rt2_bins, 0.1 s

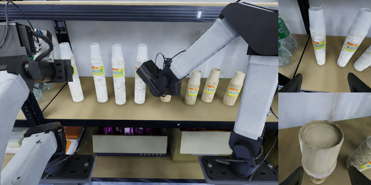R 341 -108 97, 84 -39 -39, -38 -92 10, 78. L 213 300 221, 92 7 -39, 8 -100 0, 78. Camera -252 26 430, 84 0 -53, 1 -100 1

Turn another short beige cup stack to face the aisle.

0 120 127 133 128 131 131 39 128 128 128 128 128 128 38
